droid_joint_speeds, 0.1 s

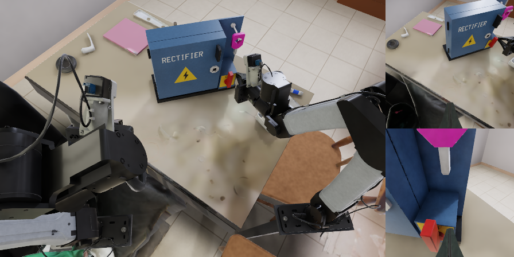R joints 23 102 37 49 4 1, 433 -140 108, 91 31 -27, 32 -95 0, 0. L joints -78 55 73 -80 -49 -55, 161 173 301, 80 -14 -58, -17 -99 0, 0. Camera -60 53 693, 46 -5 -88, -6 -100 2

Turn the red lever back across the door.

[0.16, -0.04, 0.06, -0.11, 0.05, -0.02, 1.00, 0.00, 0.00, 0.00, 0.00, 0.00, 0.00, 1.00]
